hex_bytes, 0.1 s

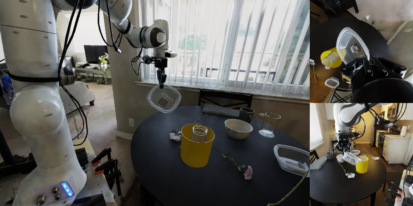R 37 269 860, 1 100 1, -21 -1 98, 14. Camera 608, 0 40 91, 100 0 0

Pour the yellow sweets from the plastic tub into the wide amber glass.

86588F93F99382286CFFF
